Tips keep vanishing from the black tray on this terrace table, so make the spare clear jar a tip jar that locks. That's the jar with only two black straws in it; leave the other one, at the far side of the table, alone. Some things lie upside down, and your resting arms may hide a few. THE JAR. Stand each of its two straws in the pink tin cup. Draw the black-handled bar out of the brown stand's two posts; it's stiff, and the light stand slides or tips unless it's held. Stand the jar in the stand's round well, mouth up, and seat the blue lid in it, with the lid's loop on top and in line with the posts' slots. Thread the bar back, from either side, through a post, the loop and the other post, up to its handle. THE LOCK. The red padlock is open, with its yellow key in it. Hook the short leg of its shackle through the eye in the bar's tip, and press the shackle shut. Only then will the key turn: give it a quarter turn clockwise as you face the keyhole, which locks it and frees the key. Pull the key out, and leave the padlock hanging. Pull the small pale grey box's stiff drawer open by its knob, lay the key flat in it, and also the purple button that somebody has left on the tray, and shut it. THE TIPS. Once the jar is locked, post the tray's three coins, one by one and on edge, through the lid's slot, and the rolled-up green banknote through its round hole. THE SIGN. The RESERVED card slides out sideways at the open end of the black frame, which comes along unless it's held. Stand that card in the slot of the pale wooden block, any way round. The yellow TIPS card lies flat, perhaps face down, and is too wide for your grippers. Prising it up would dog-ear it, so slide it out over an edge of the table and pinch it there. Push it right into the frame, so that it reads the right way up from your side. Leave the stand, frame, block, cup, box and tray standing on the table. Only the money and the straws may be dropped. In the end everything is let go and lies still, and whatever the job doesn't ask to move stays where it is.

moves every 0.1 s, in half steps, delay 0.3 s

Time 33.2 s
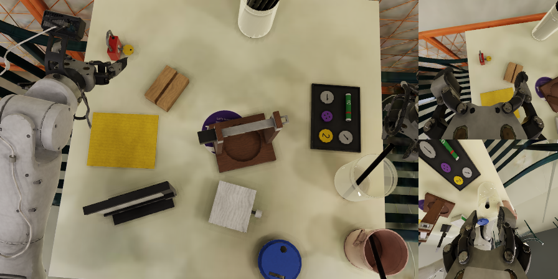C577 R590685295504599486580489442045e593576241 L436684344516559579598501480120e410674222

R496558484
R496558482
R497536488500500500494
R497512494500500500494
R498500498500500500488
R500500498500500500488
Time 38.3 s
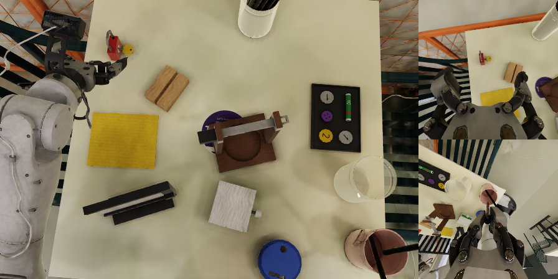C577 R599657250513599498539493408009e576545192 L436684344516559579598501480120e410674222

hold
R506518481
R512534464
R511540454500500502500
R511540456
R505544475e516506512
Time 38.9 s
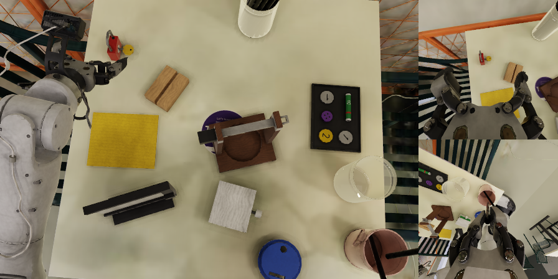C577 R601659247514599498539492408009e575544193 L436684344516559579598501480120e410674222

R499544490e519506528
R497540494
R498524496
R498520498
R500522500
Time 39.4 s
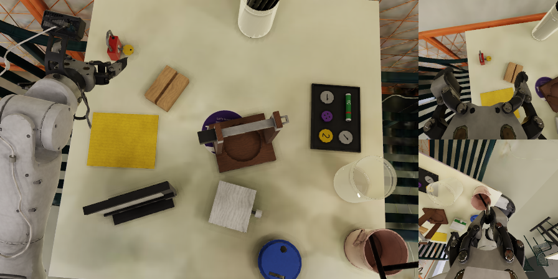C577 R603668241514599498539493408009e578546194 L436684344516559579598501480120e410674222

R498522498
R498518498
R498516498
R498516498
R498516498
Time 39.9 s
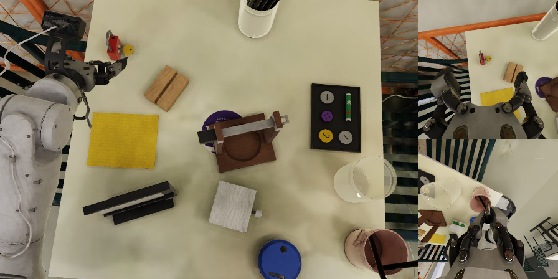C577 R603674241514599498539493408009e583548198 L436684344516559579598501480120e410674222

R498514498
R498508498
hold
hold
hold
